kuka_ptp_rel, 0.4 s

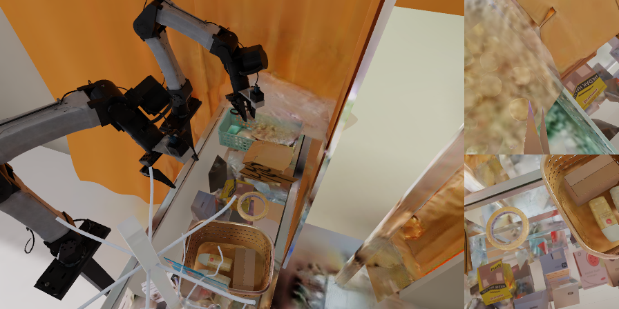R joints 60 85 82 -64 36 69, 248 -78 241, 66 -2 -75, -22 -96 -16, 88. L joints 5 74 52 -44 22 40, 297 271 136, 42 -33 -85, -64 -77 -1, 29. Camera 519 -435 820, -24 60 -77, 93 37 0

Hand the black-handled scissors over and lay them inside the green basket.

R: PTP_REL {A1 -0.02, A2 -0.61, A3 -0.80, A4 0.75, A5 -0.14, A6 -0.23}
R: GRIP(88.2)
L: PTP_REL {A1 -0.02, A2 0.07, A3 0.13, A4 -0.07, A5 -0.14, A6 -0.02}
L: GRIP(0.0)
